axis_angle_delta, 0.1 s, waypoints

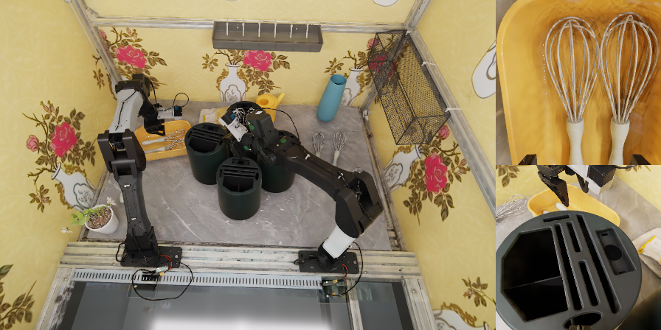R 339 58 243, 43 77 -47, 87 -49 0, 1. L 485 337 122, 17 -15 -97, -97 -21 -14, 55. Camera -199 -27 941, 53 1 -85, 3 -100 1

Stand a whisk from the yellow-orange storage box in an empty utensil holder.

right position: -0.2 0.6 0.6; rotation: -0.41 -0.24 -0.88 0.4; gripper: 0.1
left position: 0.1 1.4 -0.5; rotation: 0.96 -0.20 0.19 2.5; gripper: 5.6
